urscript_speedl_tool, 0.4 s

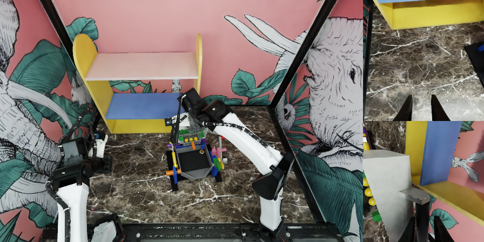R 39 583 504, -13 74 66, -14 -67 72, 23. L -301 655 349, 6 77 64, 100 0 -10, 23. Camera 878, 0 77 64, 100 0 0

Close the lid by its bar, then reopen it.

speedl(in_tool([0.002, -0.001, 0.001, 0.00, 0.00, 0.00]), a=5) # right
rq_move(200) # right
speedl(in_tool([0.000, -0.001, 0.000, 0.00, 0.00, 0.00]), a=5) # left
rq_move(190) # left
